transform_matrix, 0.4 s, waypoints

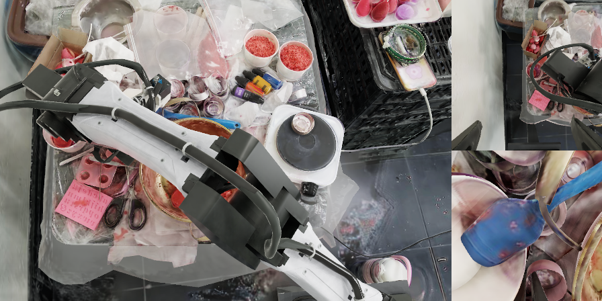R 344 114 15, 18 -18 -97, -71 -71 0, 4. L 277 273 317, 47 -2 -88, -1 -100 2, 92. Camera 106 6 678, 29 -8 -95, -9 -99 5
right matrix: 0.683 -0.707 0.183 0.344 -0.684 -0.707 -0.181 0.114 0.257 -0.001 -0.966 0.015; gripper: 0.004
left matrix: 0.882 -0.006 0.470 0.277 0.004 -1.000 -0.021 0.273 0.471 0.021 -0.882 0.317; gripper: 0.092

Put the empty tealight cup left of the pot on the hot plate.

right matrix: 0.684 -0.707 0.178 0.349 -0.685 -0.707 -0.177 0.119 0.251 -0.001 -0.968 0.029; gripper: 0.000
left matrix: 0.882 -0.006 0.472 0.277 0.004 -1.000 -0.021 0.273 0.472 0.021 -0.882 0.317
